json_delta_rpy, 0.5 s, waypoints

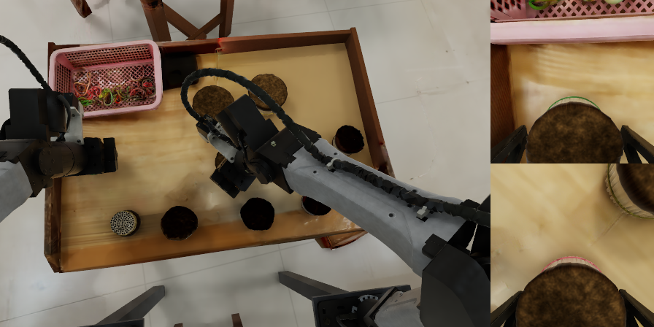R 325 -31 30, 21 23 -95, 73 -68 0, 91. L 362 262 32, 33 1 -95, 3 -100 0, 93. Camera 159 21 636, 26 -12 -96, -10 -99 10

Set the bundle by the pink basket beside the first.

{"right": {"position": {"x": 1.6, "y": 0.5, "z": 7.3}, "rotation": {"roll": 0.6, "pitch": -0.7, "yaw": 0.0}, "grip": 0.98}, "left": {"position": {"x": -1.6, "y": 0.2, "z": -1.3}, "rotation": {"roll": -0.1, "pitch": 0.1, "yaw": 0.0}}}
